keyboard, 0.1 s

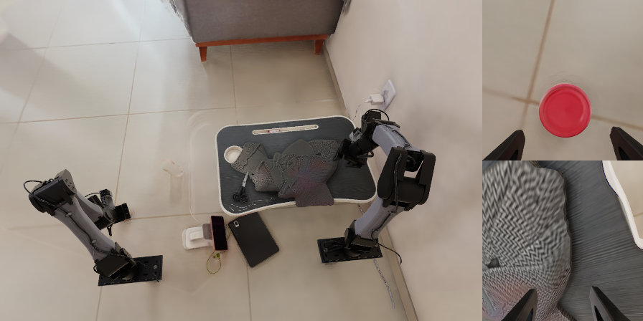R 374 941 489, -26 96 7, 89 27 -38, 51. L -566 1160 352, -15 89 43, 94 -1 34, 82. Camera 995, -2 88 47, 100 2 0

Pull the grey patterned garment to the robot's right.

R> f6 s1 x1 L> a1 f7 w2 x1
